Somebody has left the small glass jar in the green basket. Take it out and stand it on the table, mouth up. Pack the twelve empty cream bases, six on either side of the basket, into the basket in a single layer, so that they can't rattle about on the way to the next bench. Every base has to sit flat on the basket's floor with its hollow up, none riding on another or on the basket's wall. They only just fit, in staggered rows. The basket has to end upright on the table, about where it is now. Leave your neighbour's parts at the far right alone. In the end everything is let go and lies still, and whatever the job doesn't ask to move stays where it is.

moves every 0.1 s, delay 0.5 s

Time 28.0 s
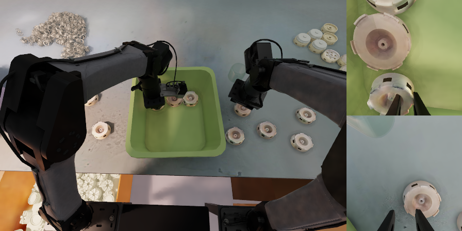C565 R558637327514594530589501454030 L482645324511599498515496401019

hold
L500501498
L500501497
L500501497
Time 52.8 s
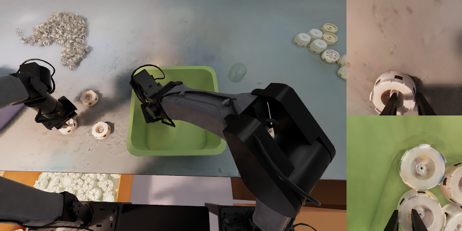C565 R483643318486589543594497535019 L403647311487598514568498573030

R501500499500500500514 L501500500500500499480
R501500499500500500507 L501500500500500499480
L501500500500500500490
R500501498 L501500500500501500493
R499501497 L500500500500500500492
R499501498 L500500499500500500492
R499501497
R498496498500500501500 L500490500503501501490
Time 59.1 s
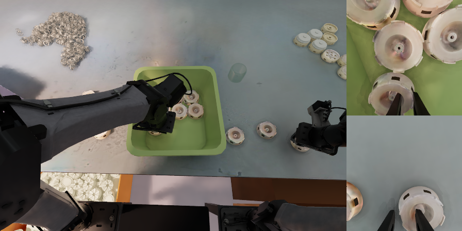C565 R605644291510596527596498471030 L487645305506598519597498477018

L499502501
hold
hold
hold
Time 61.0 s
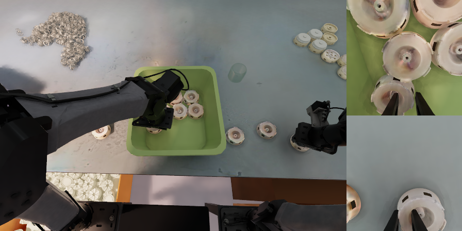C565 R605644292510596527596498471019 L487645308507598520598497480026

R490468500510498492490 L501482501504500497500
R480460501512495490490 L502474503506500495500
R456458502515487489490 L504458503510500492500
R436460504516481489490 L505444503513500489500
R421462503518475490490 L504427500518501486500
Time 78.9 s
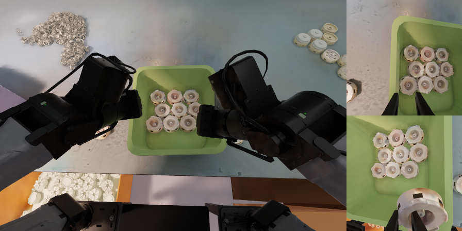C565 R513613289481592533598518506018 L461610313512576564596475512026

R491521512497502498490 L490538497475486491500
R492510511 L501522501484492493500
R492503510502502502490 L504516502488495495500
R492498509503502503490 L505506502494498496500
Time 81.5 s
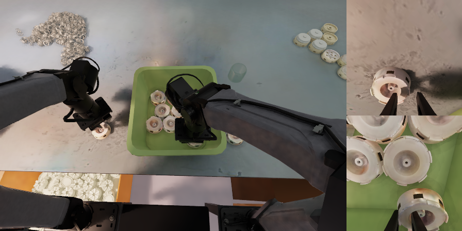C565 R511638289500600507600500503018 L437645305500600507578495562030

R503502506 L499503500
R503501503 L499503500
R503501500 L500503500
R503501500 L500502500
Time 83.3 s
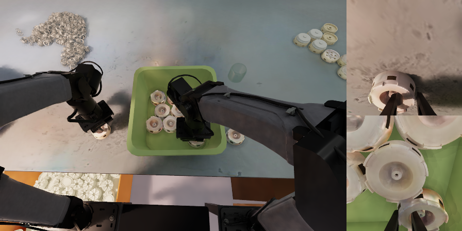C565 R513642292502600504600498499020 L437647304500600503578498563022

hold
R499495499501500501500 L500492500504500500490
R499489500503500502500 L500483500507500499490
R498479502506500504500 L503468500514502499490
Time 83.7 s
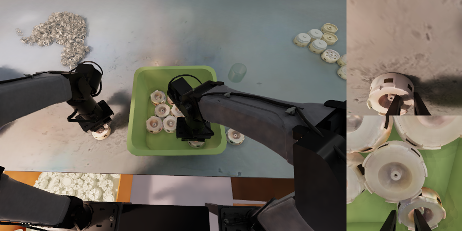C565 R513642292503600504600497499026 L437647304500600503578498563020

R496470503509499507500 L506454499519503499490
R495452503515499511500 L517437496526507498490
R494441501518498513500 L527430494529511497490
R498427498523498516500 L535426488530514495490
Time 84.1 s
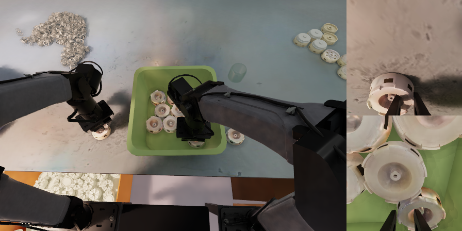C565 R513642292502600504600498499026 L437646305500600505578497563020

R502419495526497517500 L538425485529515494490
R529430497526498512500 L548436480522519494490
R553443502526499506500 L558446478517524494490
R578474507520502495500 L570462479509528496490
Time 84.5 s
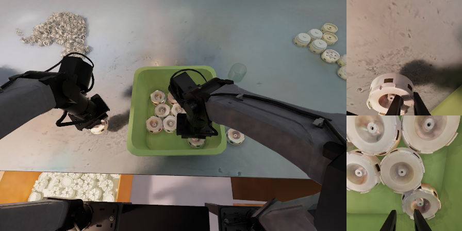C565 R511631294494599516600506499026 L442630307504596529581480555020

R585494509514502487500 L576471481506529497490
R579519508504493479500 L579485480500529500490
R572534508496484474500 L579499481496527503490
R554551505487472475505 L559526484490520509490
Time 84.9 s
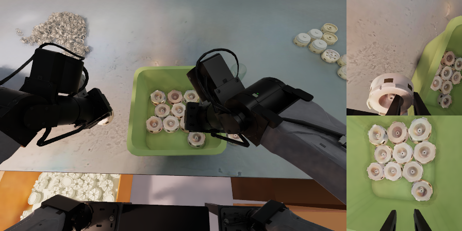C565 R518607296480588543598522501026 L458609303518584550588463529020

R539564504479464477505 L540546487486514513490
R521562502478465484500 L515560492484506516490
R511552503482471491500 L501562496484501517490
R505536505489480495500 L497549498487500513490
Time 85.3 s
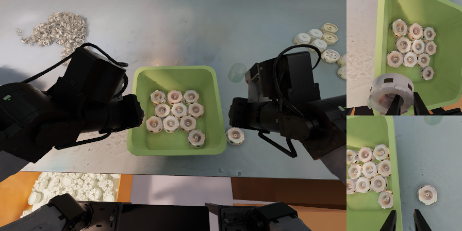C565 R547609299496587549600507495026 L485605296535584541593463497019

R503526507493487498500 L497540498489500511490
R501513509498492499500 L499528500492500508490
R501503511502495499500 L501520501495501505490
R500496513505497499500 L503508503
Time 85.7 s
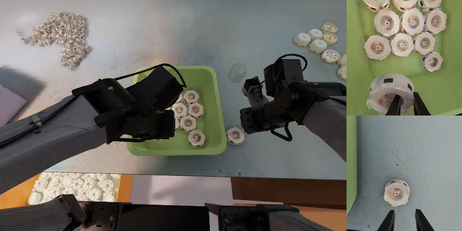C565 R558630297502598521597494523030 L493625292521596520598480493019

R500494513506497499500 L503500502
R500495511506498499500 L504495503
R500496510505498499500 L504494503
R500496509504498500500 L504494503
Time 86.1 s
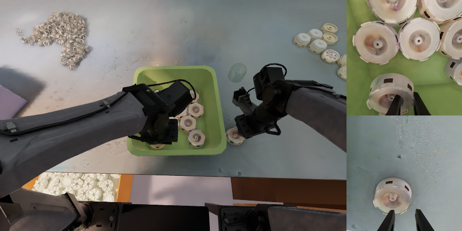C565 R559637295501600509594496532030 L492639290508599508600492494019

R500496506503498500500 L503494503
R500497504 L503495503
R500498502 L502496502
L502496501
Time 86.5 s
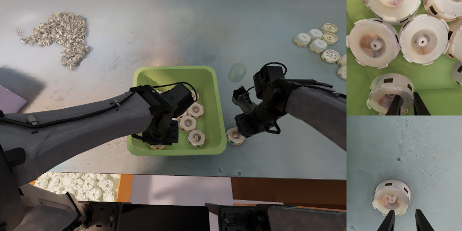C565 R559637297501599512594495533030 L491641290507599507600493495019

L502497501
L501497501
L501497501
L501497500
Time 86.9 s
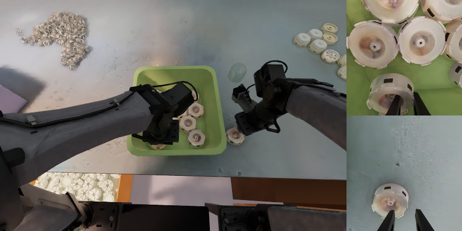C565 R559637299501599514594494535030 L492640290508599508600492494019

L501497500
L500498500
L500498501
L500498500
L500498500
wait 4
R500505497498500500500 L501502498499500501490
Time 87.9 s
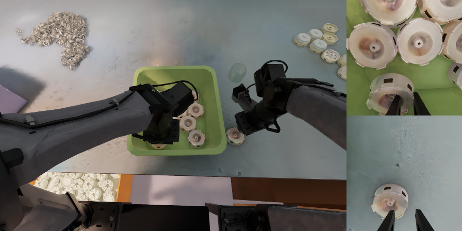C565 R559636299501599514594494535030 L492640290509599508599492494019

R500511495496500500500 L503504496499501501490
R500517493493500500500 L502508496498501502490
R499524490490500500500 L500512496497501503490
R499527489488500500500 L499515496496500504490
R499527490488500500500 L498519495495500505490
R500519492492500500500 L495521497494499506490
R500513495495500500500 L493521500494498506490
R500510497496500500500 L492518502495497505490
R500510497496500500500 L491515503496496504490
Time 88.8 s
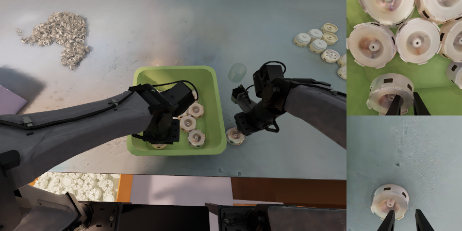C565 R559639298501600509594496535030 L493639290509599508599492493019

R500509496496500500500 L491514503496496504490
R500508496497500500500 L492513501496497504490
R500505498 L494513499496498504490
R500503498 L495513499496499504490
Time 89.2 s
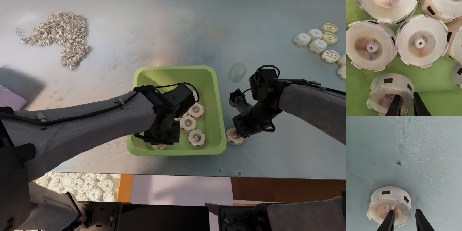C565 R559642297501600506594497535030 L492642290506600506600494494019

R500503498 L495513499496499504490
R500502498 L495513498496499504490
R500501498 L494511498497499503490
R499501498 L496506498
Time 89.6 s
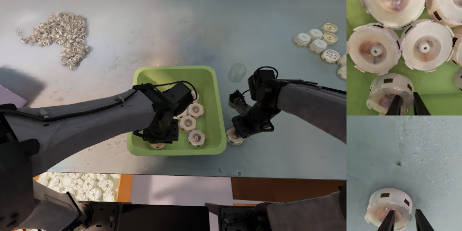C565 R559643297501600504594498535030 L491642291506600506600494495019

R500501498 L497502498
R500501498 L498502498
R500501498 L498502498
R499501498 L498502498
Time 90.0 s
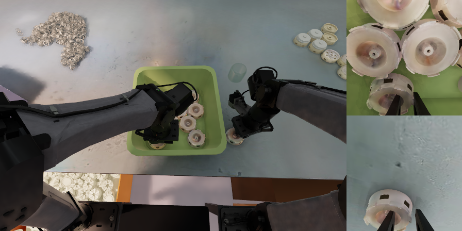C565 R559644297501600503594498535030 L491645291504600504600496496019

R500501498 L498502498
R500501498 L498502498
R500501498 L498502498
R500501498 L498502498
R500501498 L498502498
L498502498
L498501498
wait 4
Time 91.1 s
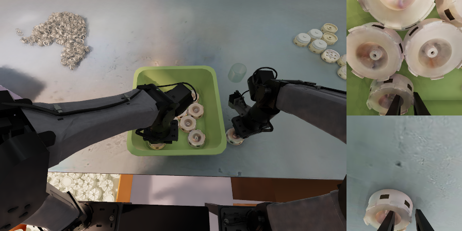C565 R559644296501600503594498535030 L490645291503600503600497496019

R500500500500500500479 L500500500500500500514
R500500500500500500479 L500500500500500500507
R500500500500500500489
R500500500500500500492
R500500500500500500492
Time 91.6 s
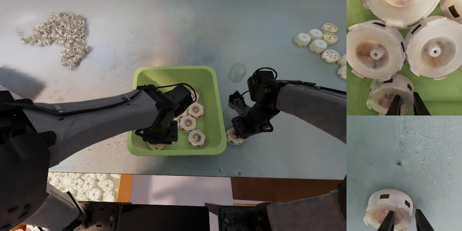C565 R559644296501600503594498535030 L490646291503600503600497496019

R500500500500500500492
hold
R500490500504500500490 L500494500501500499500
R500481501508500500490 L501489500503500497500
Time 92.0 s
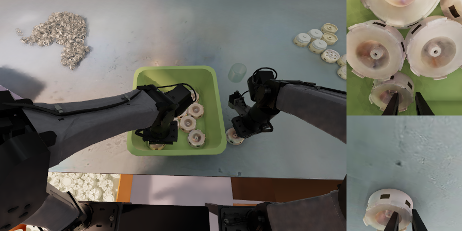C565 R559644296501600503594498535019 L490646291503600503600497496026

R499464501516500500490 L501479501505500495500
R499448504523500500490 L502469502508499493500
R497427507531499499490 L504452505513499488500
R496416507535498500490 L504441506515499485500
R489411503535496500490 L503426507519499481500
R482411498533492501490 L503415509522498478500
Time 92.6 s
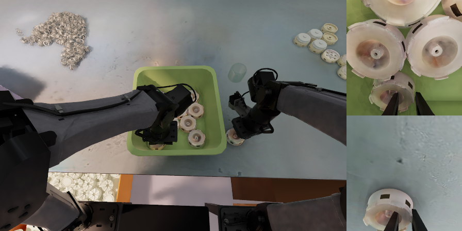C565 R559642295501600506594497535018 L489646290503600503600497496026

R455433496522481502490 L484416510523493479507
R433448499515473502490 L466422512523488481507
R415468499506466501490 L439448513517479487513
R412480498501466500490 L424470513512474492509
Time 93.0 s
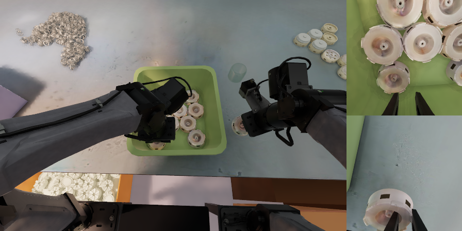C565 R559618298502591542593484532018 L491631292516597516599484496026

R413487499498469499490 L416485512508469495513
R412489499498471499490 L416489511507468497508
R428511500493478495490 L422488511507469498506
R444534501488484491490 L428487510507470498500
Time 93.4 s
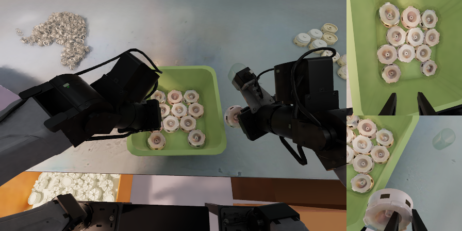C565 R536604297484583553579478558018 L479606299530585543593464505038

R472555502483492487490 L443488509506476499500
R488562502482497486490 L454489507505481499500
R495550503486499488490 L475489505505489500500
R495539505489499491490 L489489504505495500500
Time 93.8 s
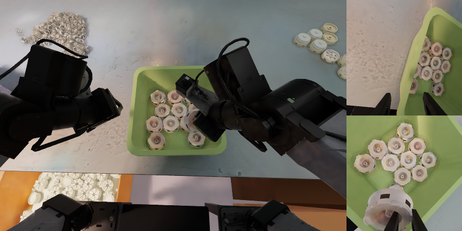C565 R512606296473587540557481580018 L453605304515583554586461535049

R493525507493499494490 L500489504505499500500
R492517508496499497490 L501489504505500500500
R492505508 L502489504505500500500
R492497508 L501489504505500500500
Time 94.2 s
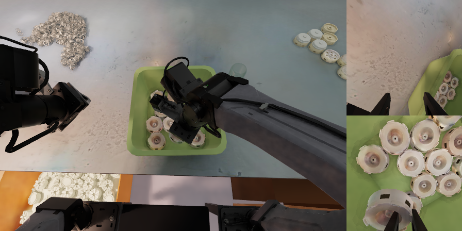C565 R508631293490599514550493586018 L434604306501582557574461555050

R492492509503499502490 L501489504505500500500
R492492509503499502490 L500489504505500500500
R491492509503499502490 L500490504505500500500
R493494507 L500491504504500500500
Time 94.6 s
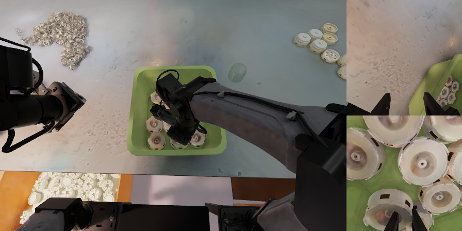C565 R509639293496600506549497587018 L434604306501582557574461555050

R496498503 L500493505503500500500
L500494505
L500494505
L500496504
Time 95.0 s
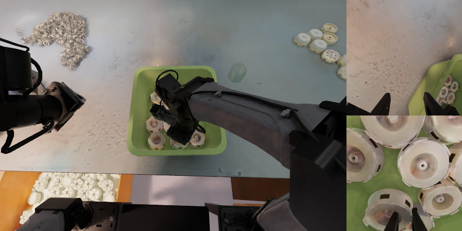C565 R507637295495600508549496587018 L434603306501581558574460555050

L500498502
hold
hold
hold
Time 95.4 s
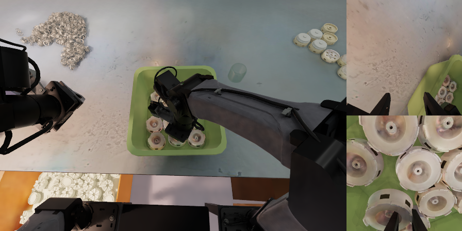C565 R506637295494599508549496587018 L434602306501580560574459554050

R498500495500499500490
R496501492499497500490
R497505491498498499490
R501509493497499498490
R504513494496500497490
R505515495496500496490
R505513498496501497490
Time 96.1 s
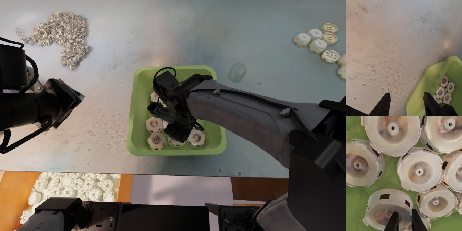C565 R505637295494599508548495588018 L434601307501579561574459553050

R505510501497502498490
R504506504498502499490
R504504506499503499490
R503503505
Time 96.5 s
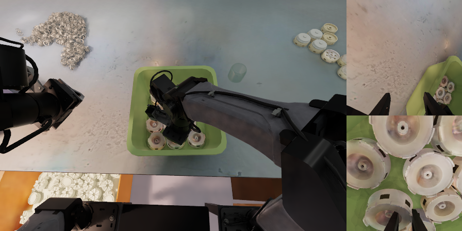C565 R505640293496600506546497589018 L434601307501579561574459553050

R504501504
R505500503
R505500502
R505500502
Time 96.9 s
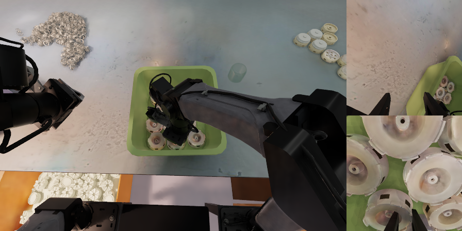C565 R505642294498600504546498589018 L434601307501579561574459553050

R505500502
R505500501
R503500500
R502501499
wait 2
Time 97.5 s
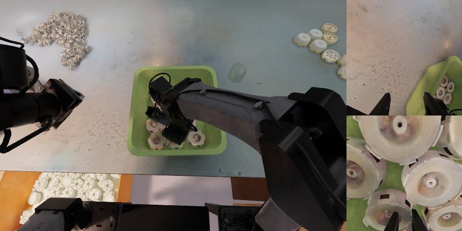C565 R505642295498600504547498588018 L434601307501580561574459553050

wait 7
R501500499500500500514
R501500499500500500508
R501500499500500500505
hold
hold
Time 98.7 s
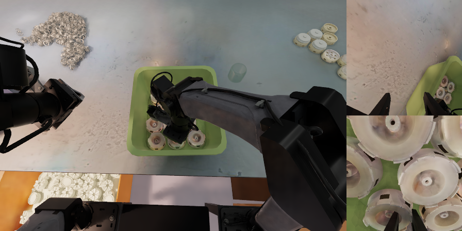C565 R506642295498600504548498588018 L434601307501580561574459553050

hold
hold
R500495499501500501500
R500490500502500502500
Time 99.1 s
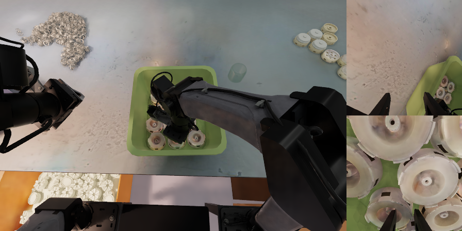C565 R506642295498600504548498588026 L434601307501580561574459553050

R499481501505500504500
R498472502507500506500
R497459504511500509500
R497451505513500511500
R497438506517501514508
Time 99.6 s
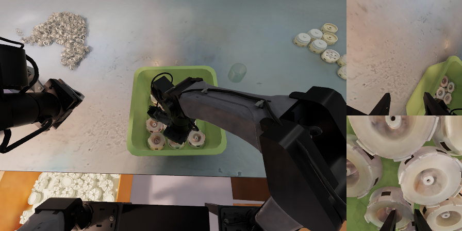C565 R506643294498600503548498588026 L434601307501580561574459553050

R498429508519501516508
R504420510522503517515
R512417511523505518511
R529434511519510514512
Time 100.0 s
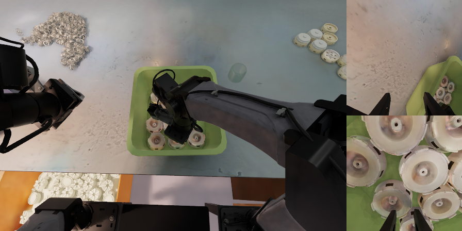C565 R506635295492599511548494588026 L434601307501580561574459553050

R543451511515514510507
R545473509510515506500
R540486506506513504500
R521491504504507502500
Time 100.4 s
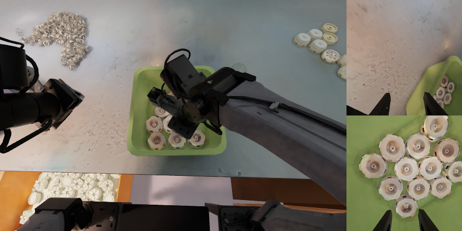C565 R507613298477592532552484584043 L434601307501580561574459553050

R508491503504503502500
R499490502504500502500
R497490501504499502500
R497490501504499502500
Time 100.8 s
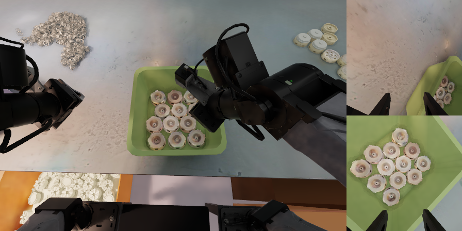C565 R521602301477586546567480571050 L434601307501580561574459553050

R497490502504499502500
R497491502504499502500
R497492502504500502500
R497494502503500502500
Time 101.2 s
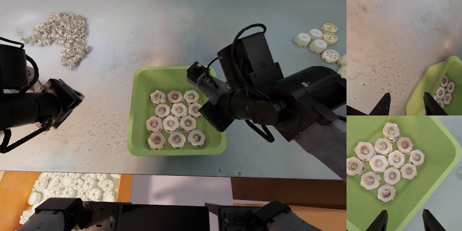C565 R524602301478586547569480569050 L434601307501580561574459553050

R498496503
R498498504
R498499504
R498499503
R498499502
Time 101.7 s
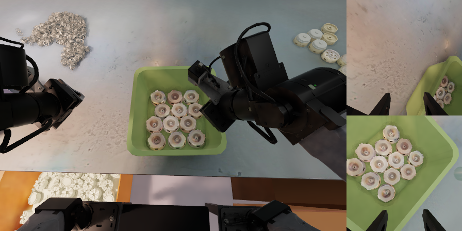C565 R524601301478584549569479569050 L434601307501580561574459553050

R499500502
hold
hold
hold
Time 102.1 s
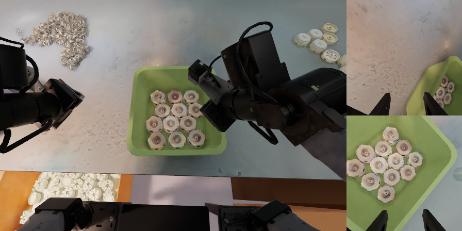C565 R524600301477584550570478568050 L434601307501580561574459553050

hold
hold
hold
hold
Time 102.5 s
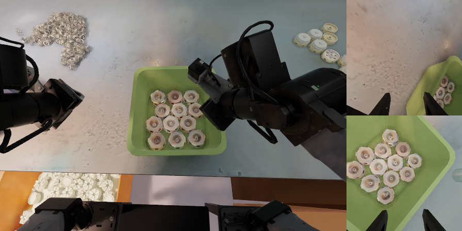C565 R524600302477583550570478568050 L434601307501580561574459553050

hold
hold
hold
hold
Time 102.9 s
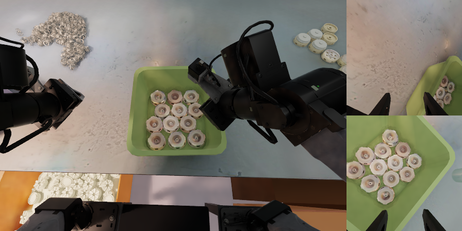C565 R524600302477583550570478568050 L434601307501580561574459553050

hold
hold
hold
hold
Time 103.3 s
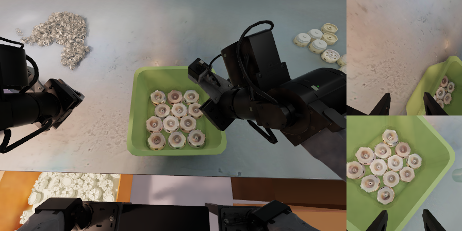C565 R524600302477583550570478568050 L434601307501580561574459553050

done
